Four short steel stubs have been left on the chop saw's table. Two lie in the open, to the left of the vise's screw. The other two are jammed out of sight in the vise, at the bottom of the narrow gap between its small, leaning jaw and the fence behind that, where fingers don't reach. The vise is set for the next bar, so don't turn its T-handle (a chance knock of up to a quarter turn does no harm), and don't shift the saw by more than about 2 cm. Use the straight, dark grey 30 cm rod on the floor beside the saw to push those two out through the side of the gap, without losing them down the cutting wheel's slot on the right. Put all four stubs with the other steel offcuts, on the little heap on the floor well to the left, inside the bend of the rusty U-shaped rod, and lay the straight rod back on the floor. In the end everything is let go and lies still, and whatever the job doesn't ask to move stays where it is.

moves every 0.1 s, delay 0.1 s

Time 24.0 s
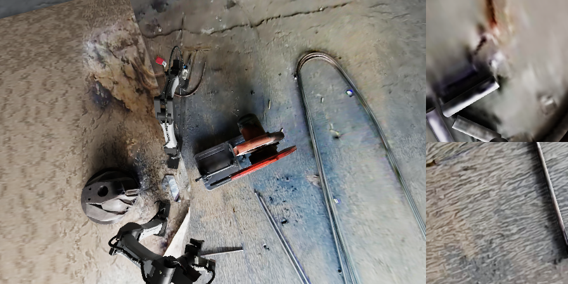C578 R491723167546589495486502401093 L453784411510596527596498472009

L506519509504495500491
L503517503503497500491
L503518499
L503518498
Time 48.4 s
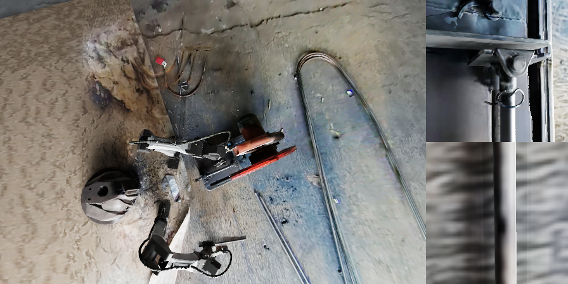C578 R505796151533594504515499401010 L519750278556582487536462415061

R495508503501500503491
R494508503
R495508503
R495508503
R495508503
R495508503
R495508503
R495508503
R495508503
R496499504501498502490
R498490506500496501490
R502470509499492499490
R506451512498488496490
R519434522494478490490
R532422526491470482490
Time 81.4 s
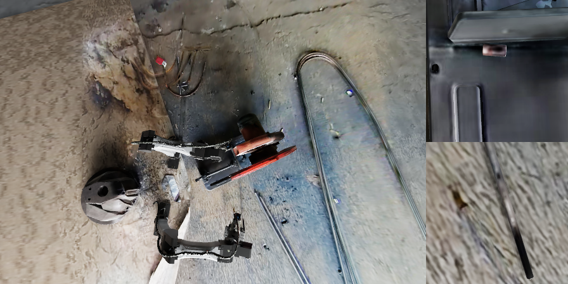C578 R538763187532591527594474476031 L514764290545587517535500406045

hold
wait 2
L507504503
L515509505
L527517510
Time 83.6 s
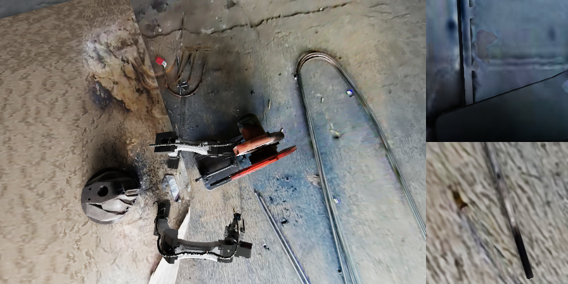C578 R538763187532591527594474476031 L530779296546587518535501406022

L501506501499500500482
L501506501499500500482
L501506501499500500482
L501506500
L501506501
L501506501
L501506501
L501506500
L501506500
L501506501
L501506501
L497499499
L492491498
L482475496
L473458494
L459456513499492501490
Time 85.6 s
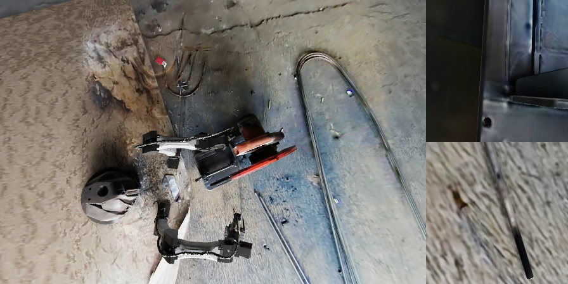C578 R538763187532591527594474476031 L518764308547585524549498413019

L442513565496474508490
L446510562496476507490
L449508559496477505490
L451508558495478504490
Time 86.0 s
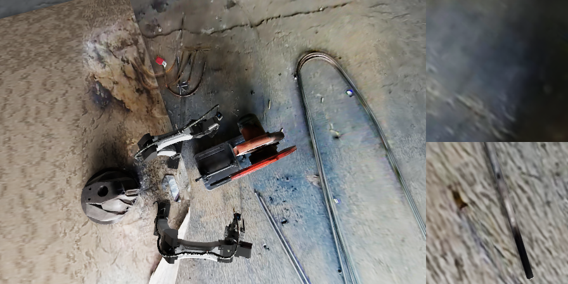C578 R538763187532591527594474476031 L502766334533587537576499435019

L454509558495479504490
L458508559495480503490
L463502562496480501490
L465497565498481499490
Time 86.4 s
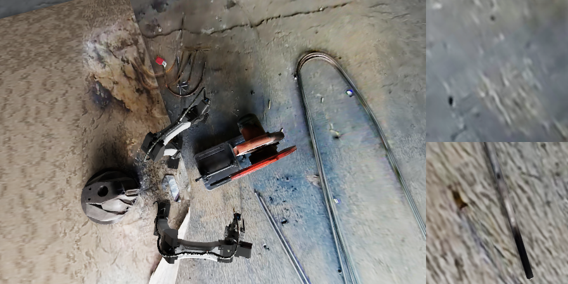C578 R538763187532591527594474476031 L485770355517590540592501460019

L465497566498481499490
L464499565498481499490
L464500565498481499490
L463500565498482499490
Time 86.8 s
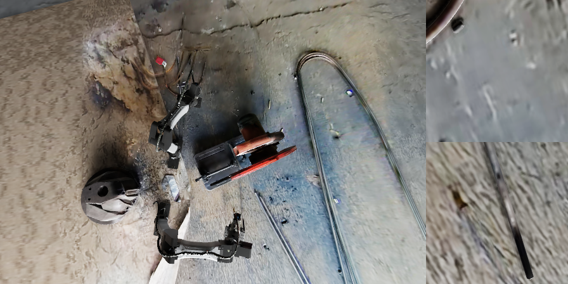C578 R538763187532591527594474476031 L472771378506591542599501484019

L463501565497482499490
L462501564497482499490
L461503561495481499490
L466515548494483499490
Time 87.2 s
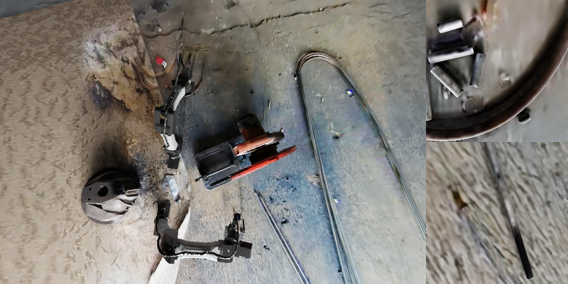C578 R538763187532591527594474476031 L459771404498590544600500504019

L471526536494485499490
L483537512493490500490
L492540499493494500490
L498530494494497500490
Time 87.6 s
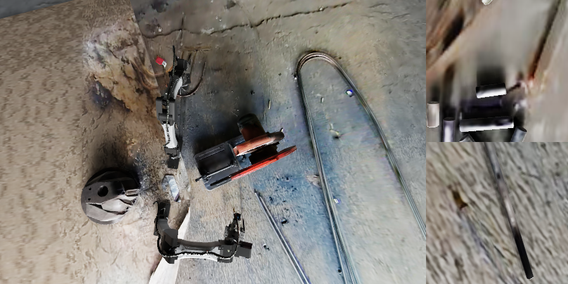C578 R538763187532591527594474476031 L451779417494591540599499517019

L499523493495498500490
L499519493494498499490
L500519491493498499490
L500520490492498499490
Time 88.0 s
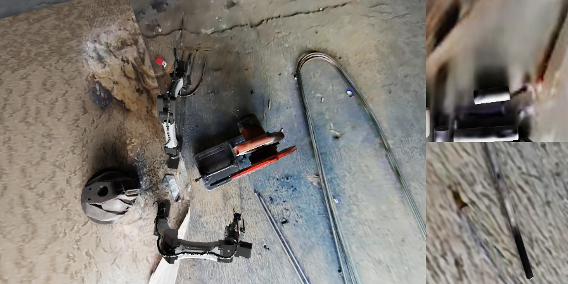C578 R538763187532591527594474476031 L451785417494592538598499518019

L501520490492498499490
L501514491493498499490
L501509491494499499490
L501504492495499499490
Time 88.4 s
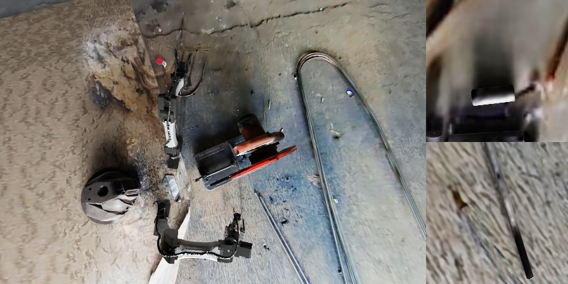C578 R538763187532591527594474476031 L451789416493593535598500518019

L501503492496499499490
L501503492496499499490
L501503492496499499490
L501503493496499499490
L501502494497499499490
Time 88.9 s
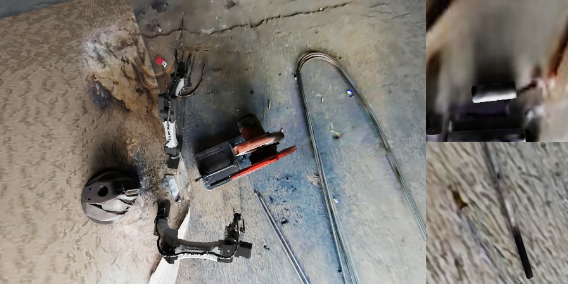C578 R538763187532591527594474476031 L451790416493594534598500519019

L500501497
hold
hold
hold
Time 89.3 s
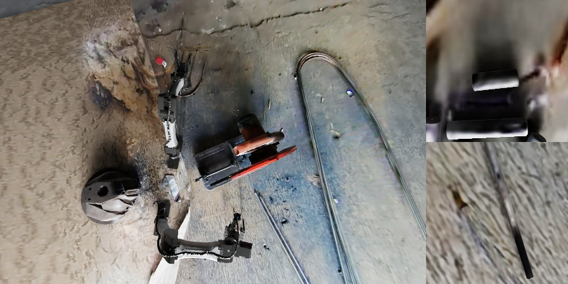C578 R538763187532591527594474476031 L451790414494595531598500519019

L500500501500500500514
L500500501500500500513
L500500501500500500511
hold
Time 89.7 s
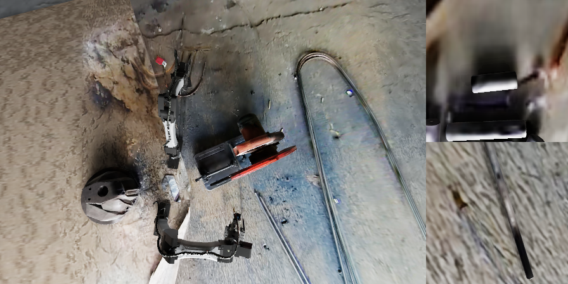C578 R538763187532591527594474476031 L451790415494595532598500520031

hold
hold
L499492500
L499483500
L499464494
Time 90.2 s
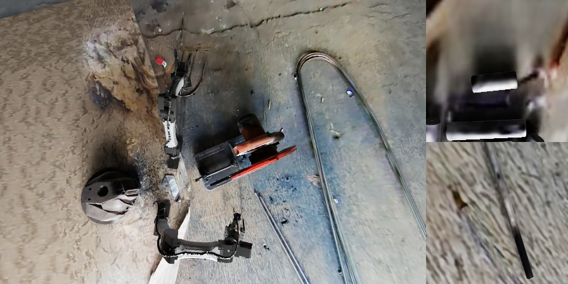C578 R538763187532591527594474476031 L451789415494595531598500520031

L498449487
L496440475
L495430468
L495436469
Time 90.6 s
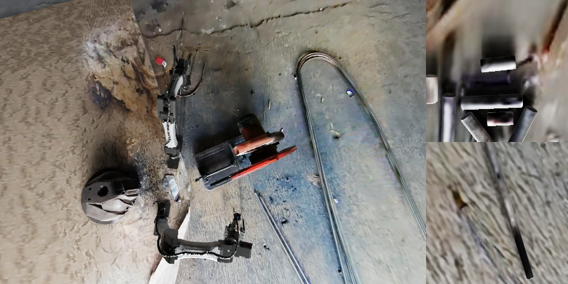C578 R538763187532591527594474476031 L451780412494595529598500520031

L496450474
L497471482
L498485488
L498489493
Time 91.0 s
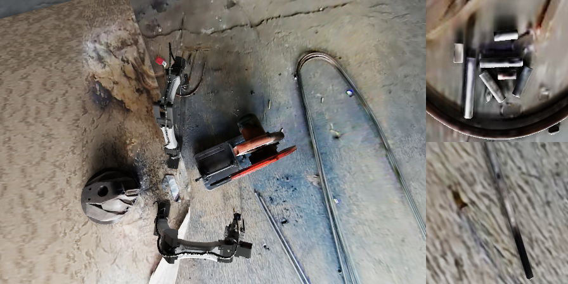C578 R538763187532591527594474476031 L450767406494595530598500520031

L499488496
L499488497
L499488498
L499489499
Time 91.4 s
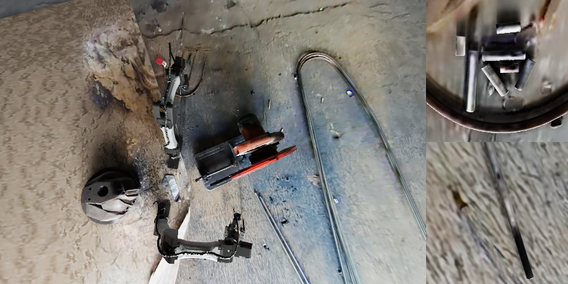C578 R538763187532591527594474476031 L450766405494595530598500520031

L499494499
hold
L499503500
L500503500
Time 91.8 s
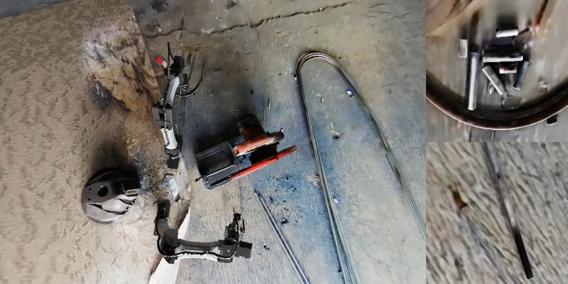C578 R538763187532591527594474476031 L450763404494595532598499520031

L500503500
L500503500
L500503500
L500503500
L500503500
L500503500
L500503500
L500503500
L500503500
L500503500
L500503500
L500502500
L500503500
L500502500
L500502500
L500502500
hold
L500502500
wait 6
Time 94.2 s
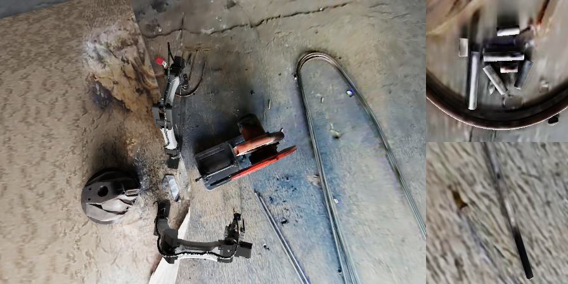C578 R538763187532591527594474476031 L449764404494595531598500520031

done
